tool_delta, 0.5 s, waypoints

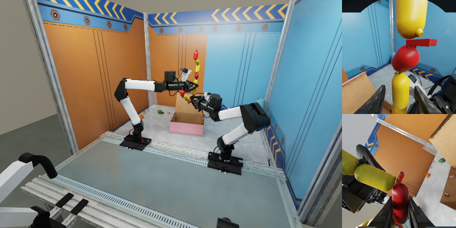R 143 332 1033, -69 -18 70, 18 89 42, 25. L 164 238 1053, 97 0 26, 26 -2 -97, 53. Camera 634, 0 39 92, 100 0 0

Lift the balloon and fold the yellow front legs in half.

R500500500500500500475 L517501499499505499499
